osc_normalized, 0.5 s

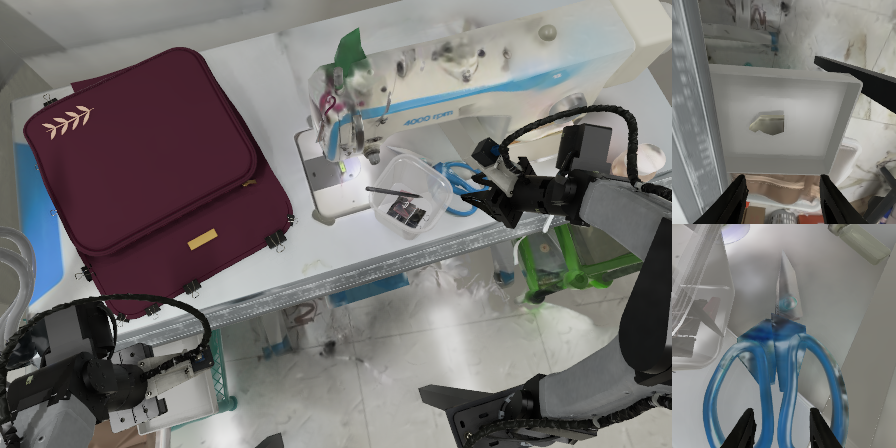R 364 -314 20, 53 48 -70, 66 -75 -1, 39. L 205 272 25, 0 1 -100, -100 -8 0, 54. Camera 143 -10 751, 30 -7 -95, -29 -96 -1

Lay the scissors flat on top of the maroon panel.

[0.012, -0.014, 0.034, -0.002, -0.021, -0.003, 1.00, 0.000, 0.000, 0.000, 0.000, 0.000, 0.000, -0.16]
